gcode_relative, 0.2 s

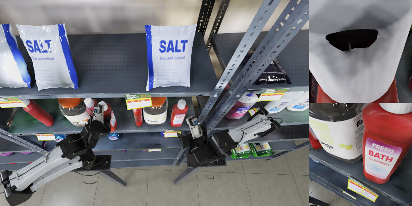R 100 -184 563, 74 40 -53, 47 -88 -1, 88. L 198 216 548, 90 -17 -41, -19 -98 -1, 45. Camera -189 -9 1302, 52 -3 -86, -4 -100 2

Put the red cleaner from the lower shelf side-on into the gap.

T1 G91 G1 X0.0 Y0.0 Z0.0 A0.0 B0.0 C0.0 S87.6
T2 G91 G1 X11.9 Y1.3 Z1.0 A0.3 B0.0 C4.3 S0.0
